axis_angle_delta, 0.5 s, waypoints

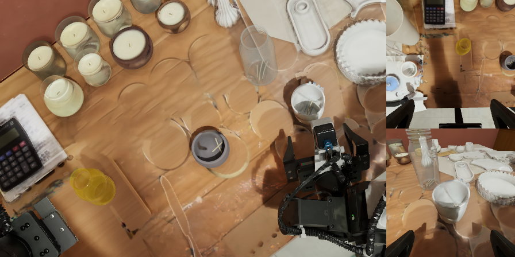R 219 -183 68, 85 -41 -32, -43 -90 1, 94. L 282 259 314, 45 -1 -89, -2 -100 0, 93. Camera 6 10 919, 40 -3 -92, -55 -80 -22

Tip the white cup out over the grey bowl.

right position: 1.2 -0.1 -0.4; rotation: 0.00 -0.27 -0.96 3.1
left position: 0.0 -0.2 0.1; rotation: -0.24 -0.34 -0.91 0.9; gripper: 9.4
